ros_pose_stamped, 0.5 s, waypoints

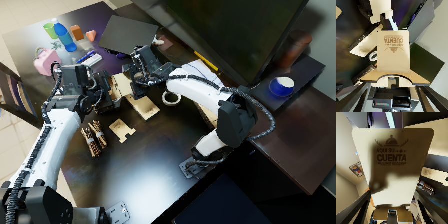R 382 -99 223, 69 34 -63, -69 8 -71, 89. L 364 -34 248, 48 -66 -58, 73 -7 68, 88. Camera -111 23 767, 45 -29 -85, -53 -85 1
right_pose: {position: {x: 0.3824, y: -0.0990, z: 0.2229}, orientation: {x: -0.660, y: 0.617, z: -0.151, w: 0.400}}
right_gripper: {position: 0.0889}
left_pose: {position: {x: 0.3641, y: -0.0344, z: 0.2483}, orientation: {x: 0.731, y: 0.507, z: 0.010, w: 0.457}}
left_gripper: {position: 0.0879}

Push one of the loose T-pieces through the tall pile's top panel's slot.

right_pose: {position: {x: 0.3821, y: -0.0998, z: 0.2234}, orientation: {x: -0.660, y: 0.619, z: -0.150, w: 0.399}}
right_gripper: {position: 0.0777}
left_pose: {position: {x: 0.3673, y: -0.0343, z: 0.2442}, orientation: {x: 0.736, y: 0.495, z: 0.028, w: 0.461}}
left_gripper: {position: 0.0773}
